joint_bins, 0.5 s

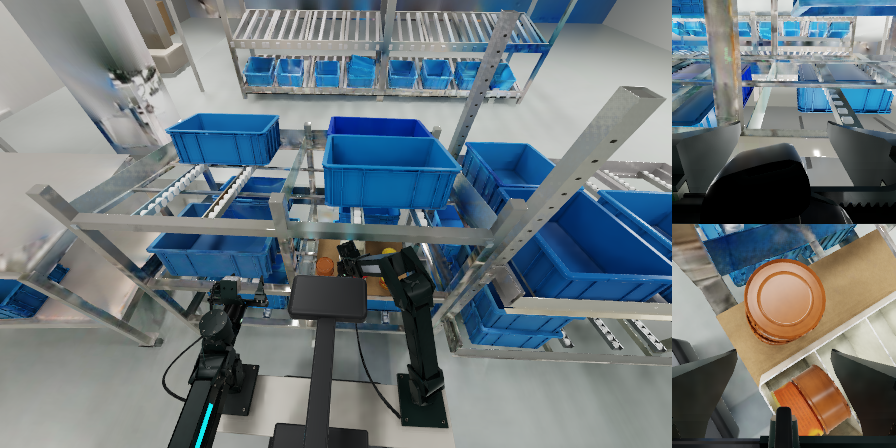R joints 29 123 66 -3 -8 152, 397 -5 63, 37 38 -85, 84 -53 13, 84. L joints 0 3 0 -3 1 -1, 245 255 259, 100 -3 -9, 3 100 -1, 84. Camera -113 -30 951, 65 3 -76, 5 -100 0

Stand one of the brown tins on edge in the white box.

126 138 143 124 116 145 255 128 128 128 128 128 128 255
